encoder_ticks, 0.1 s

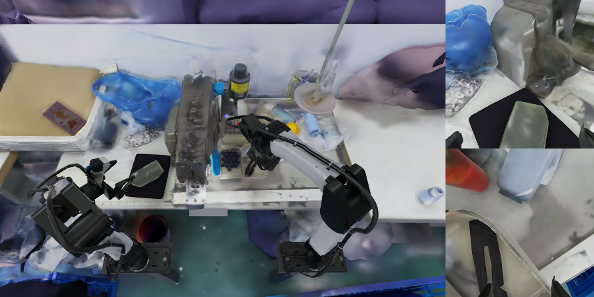R joints 34 98 80 -65 16 69, 305 -137 133, 26 -15 -96, -58 -81 -3, 43. L joints 51 87 43 -52 77 95, 262 352 146, 74 -63 -24, -64 -76 1, 91. Camera -134 4 930, 52 1 -85, 0 -100 -1
2435,3159,2958,1307,2228,2833,43,2626,3036,2539,1455,2919,3132,91

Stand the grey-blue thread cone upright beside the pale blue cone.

2402,3068,2893,1343,2262,2862,53,2626,3036,2539,1455,2919,3132,92
